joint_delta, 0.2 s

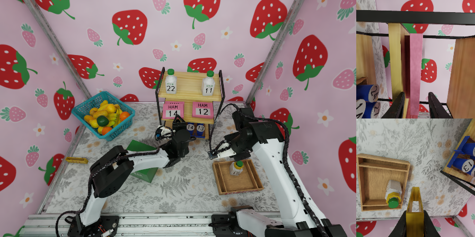R joints 5 72 77 -80 -3 -103, 240 -272 215, 26 9 -96, 91 30 27, 17. L joints -55 125 81 41 -61 -93, 432 -58 198, 99 11 -3, 3 1 100, 31. Camera -52 -59 791, 63 0 -77, -1 -100 0

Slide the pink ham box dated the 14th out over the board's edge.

R500500500500500500483 L513511530482519502499
